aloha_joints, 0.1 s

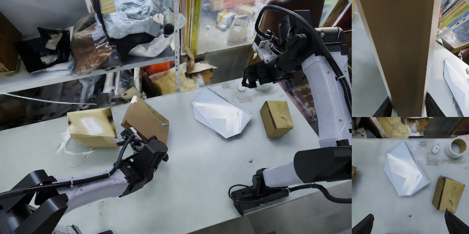R joints -13 78 99 -84 -7 -12, 280 -352 312, 46 3 -89, 2 -100 -2, 92. L joints -62 92 41 9 -37 -70, 273 22 98, 81 -23 -53, 14 -81 56, 41. Camera -103 32 798, 54 -16 -83, -28 -96 0
[-1.076, 1.612, 0.711, 0.155, -0.648, -1.229, 0.45, -0.223, 1.367, 1.723, -1.468, -0.117, -0.203, 1.00]

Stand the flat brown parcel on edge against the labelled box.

[-1.105, 1.713, 0.807, 0.082, -0.942, -1.145, 0.00, -0.223, 1.367, 1.723, -1.468, -0.117, -0.203, 1.00]
